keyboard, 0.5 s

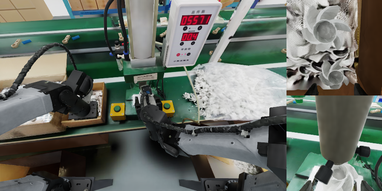R 2 430 285, -24 26 94, 96 -6 26, 61. L -238 481 228, -4 97 22, 99 2 10, 47. Camera 545, -1 82 57, 100 1 0

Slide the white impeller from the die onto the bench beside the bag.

R> d4 f5 w5 k1 e1 L> f1 s1
